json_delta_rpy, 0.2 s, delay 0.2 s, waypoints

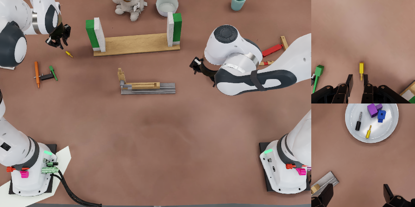R 289 -201 177, 13 0 -99, -59 -81 -8, 89. L 540 449 83, 1 3 -100, 75 -66 -1, 23. Camera -298 -1 1232, 41 1 -91, -1 -100 -1

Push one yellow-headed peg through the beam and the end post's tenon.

{"right": {"position": {"x": 29.6, "y": -50.2, "z": 5.0}, "rotation": {"roll": -0.2, "pitch": 2.7, "yaw": 1.0}}, "left": {"position": {"x": 8.0, "y": 5.9, "z": -16.0}, "rotation": {"roll": -0.5, "pitch": -0.2, "yaw": -0.4}, "grip": 0.27}}
